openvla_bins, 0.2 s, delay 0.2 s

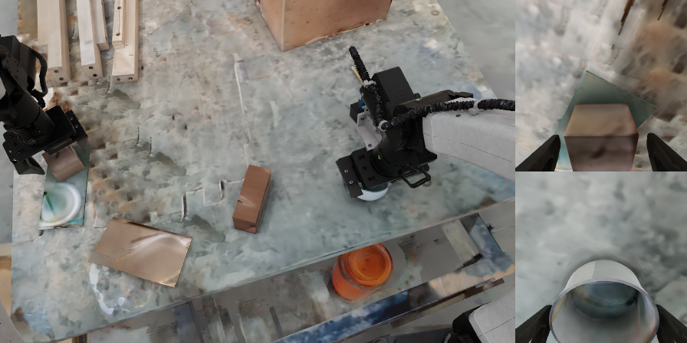R 205 10 757, -3 31 95, 94 -31 14, 94. L -365 -27 783, 2 45 89, 82 -52 25, 80. Camera 718, -2 -45 -89

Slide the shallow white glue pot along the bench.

127 127 127 128 128 128 254 127 127 128 128 128 128 216
